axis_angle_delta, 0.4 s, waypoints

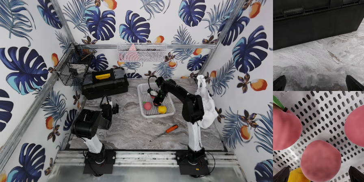R 415 -113 75, 8 15 -98, 89 -46 0, 90. L 386 288 58, 91 10 -40, 6 -99 -11, 94. Camera -142 59 878, 64 1 -77, 1 -100 0

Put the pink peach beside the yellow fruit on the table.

right position: 0.3 0.2 -3.9; rotation: -0.03 -0.72 -0.69 0.7; gripper: 8.9
